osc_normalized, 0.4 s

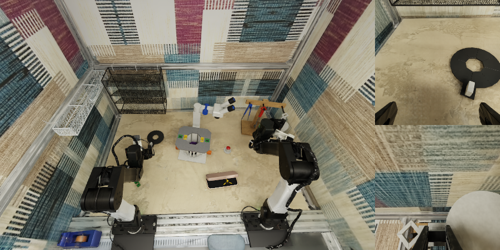R 435 -471 217, 48 -88 0, 0 0 -100, 20. L 383 330 82, 87 16 -46, 13 -99 -9, 93. Camera -112 56 884, 63 -1 -77, -3 -100 -1

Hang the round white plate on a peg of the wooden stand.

[0.018, 0.012, 0.003, 0.000, 0.000, 0.000, 0.84, 0.000, 0.000, 0.000, 0.000, 0.000, 0.000, -1.00]
